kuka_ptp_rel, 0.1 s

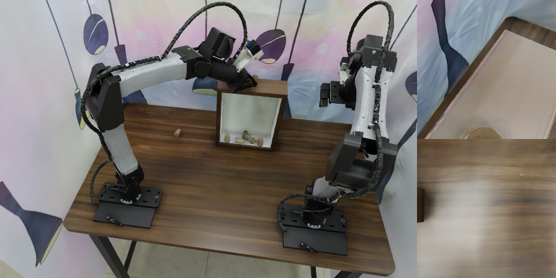R joints -11 66 82 -80 -6 -10, 236 -319 273, 45 1 -89, 2 -100 -1, 91. L joints -46 87 81 -28 12 7, 291 -61 290, 42 -73 -54, -86 -51 1, 19. Camera -491 -33 860, 67 9 -73, 14 -99 0

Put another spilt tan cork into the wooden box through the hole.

R: GRIP(91.9)
L: PTP_REL {A1 -0.03, A2 0.01, A3 -0.06, A4 0.23, A5 -0.13, A6 0.00}
L: GRIP(0.0)
